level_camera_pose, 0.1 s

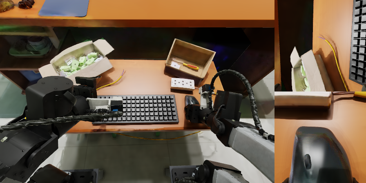R 254 554 207, -6 82 56, 99 10 -5, 66. L -113 394 204, 32 58 75, 3 78 -62, 93. Camera 572, 2 88 47, 100 -2 0
R564638302494582556599510495066 L472599301532558575503578438093

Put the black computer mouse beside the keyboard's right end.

R564639302496582557599510493088 L472599301532559574503578437093
